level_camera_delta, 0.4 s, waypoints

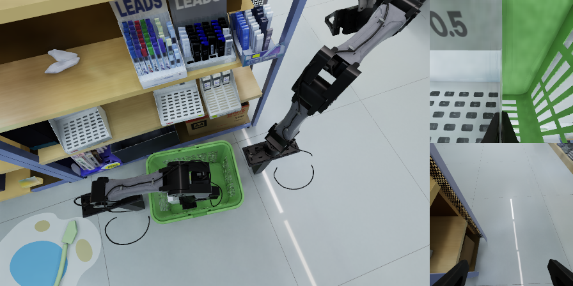R 400 521 626, -24 54 81, 96 -1 30, 92. L -155 1101 120, -42 90 -8, 21 1 -98, 3. Camera 1168, 0 94 35, 100 0 0

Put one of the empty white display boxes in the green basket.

R497503495500499498490 L501499500500500500518
